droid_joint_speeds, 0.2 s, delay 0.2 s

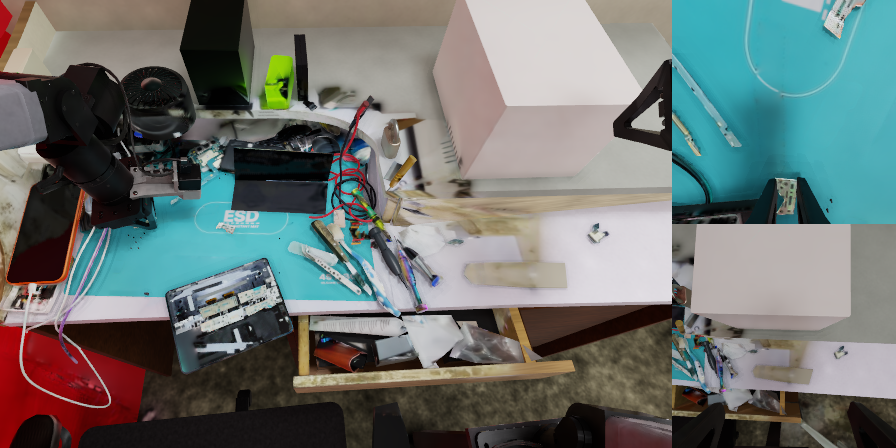R joints -13 77 100 -84 -6 -11, 277 -352 309, 48 1 -88, 0 -100 -1, 92. L joints -9 117 83 -54 8 72, 374 234 21, 0 -13 -99, -99 -15 2, 16. Camera 62 -5 553, 47 -9 -88, -10 -99 5

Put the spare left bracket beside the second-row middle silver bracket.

[0.00, 0.00, 0.00, 0.00, 0.00, 0.00, 0.00, 0.00, 0.01, 0.01, -0.01, 0.00, 0.00, 0.85]
